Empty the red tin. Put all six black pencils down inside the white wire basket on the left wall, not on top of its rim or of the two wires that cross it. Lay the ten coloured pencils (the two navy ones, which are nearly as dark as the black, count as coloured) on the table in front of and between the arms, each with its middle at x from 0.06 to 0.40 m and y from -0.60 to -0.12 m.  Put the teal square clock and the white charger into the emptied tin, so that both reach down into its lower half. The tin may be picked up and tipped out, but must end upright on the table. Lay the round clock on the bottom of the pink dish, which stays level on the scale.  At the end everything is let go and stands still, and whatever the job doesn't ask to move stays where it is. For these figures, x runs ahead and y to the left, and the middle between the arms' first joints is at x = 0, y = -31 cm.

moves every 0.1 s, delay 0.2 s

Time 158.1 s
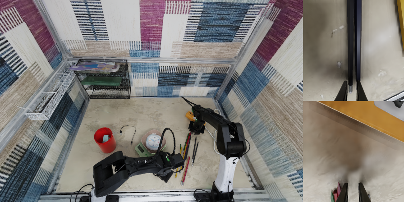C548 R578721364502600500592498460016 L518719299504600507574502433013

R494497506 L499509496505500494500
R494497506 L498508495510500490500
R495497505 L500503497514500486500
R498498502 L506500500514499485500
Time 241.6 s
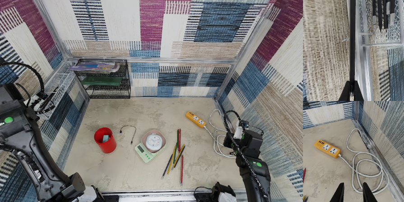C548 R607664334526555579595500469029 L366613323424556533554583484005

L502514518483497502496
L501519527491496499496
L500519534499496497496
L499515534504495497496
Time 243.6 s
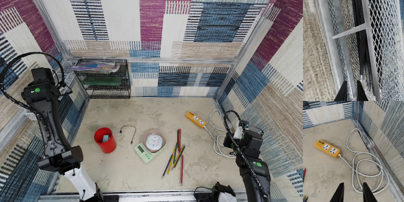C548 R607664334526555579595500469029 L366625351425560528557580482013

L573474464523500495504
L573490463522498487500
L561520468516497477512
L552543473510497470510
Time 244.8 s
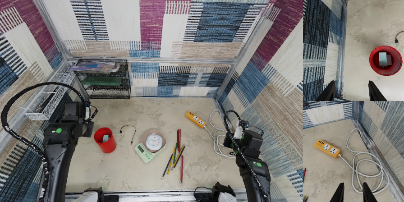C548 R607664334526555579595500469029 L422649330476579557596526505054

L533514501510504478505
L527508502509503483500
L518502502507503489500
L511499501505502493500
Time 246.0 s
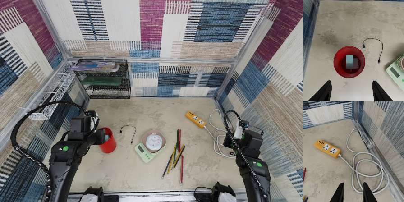C548 R607664334526555579595500469029 L433656330497575566600500504059

hold
hold
hold
hold
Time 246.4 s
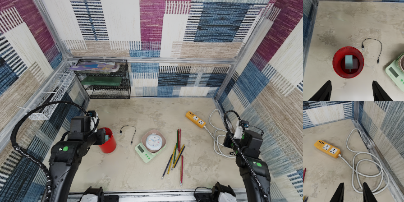C548 R607664334526555579595500469029 L434656330498575566600500503059

hold
hold
hold
hold
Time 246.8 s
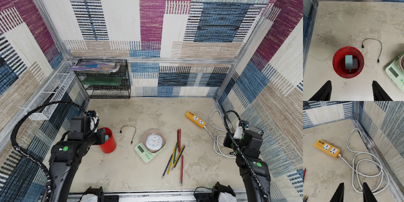C548 R607664334526555579595500469029 L434656330498575566600500503059

hold
hold
hold
hold
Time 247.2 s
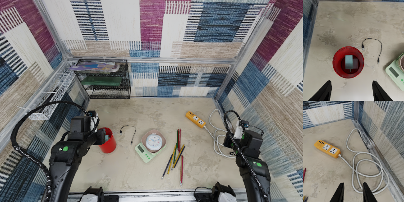C548 R607664334526555579595500469029 L434656330498575566600500503059

hold
hold
hold
hold
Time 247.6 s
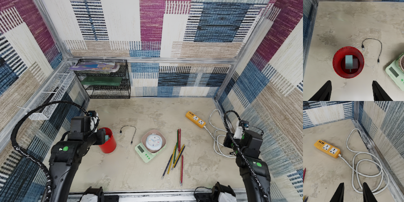C548 R607664334526555579595500469029 L434656330498575566600500503059

done
